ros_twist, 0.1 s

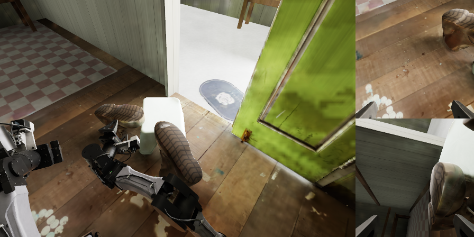R 393 172 292, 98 -18 -2, -6 -21 -98, 92. L 234 373 370, 65 32 -69, 39 -92 -6, 92. Camera -47 -63 859, 67 -1 -75, 0 -100 1

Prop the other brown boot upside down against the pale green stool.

finished: true
